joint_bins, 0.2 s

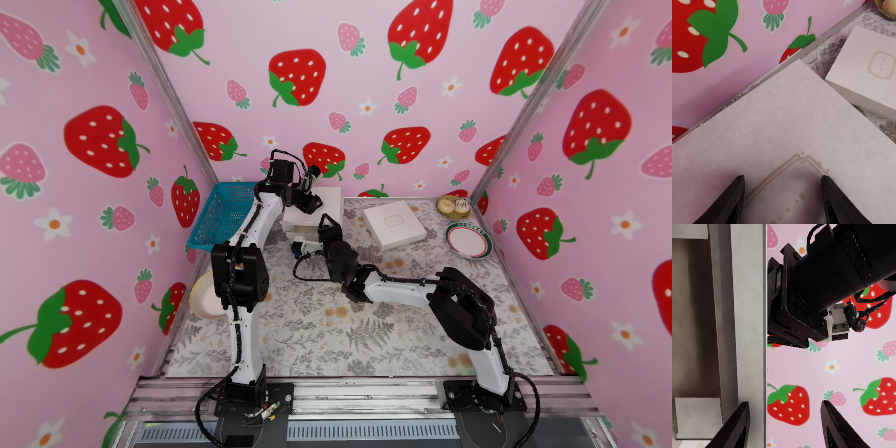R joints 56 124 84 42 44 -93, 428 116 224, 98 21 2, -2 3 100, 52. L joints -8 126 120 -41 24 26, 564 162 190, 55 -49 -67, -68 -73 -2, 56. Camera -51 89 798, 64 -1 -77, -1 -100 0

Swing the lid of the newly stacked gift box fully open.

128 128 128 128 128 128 141 128 127 127 129 127 127 152
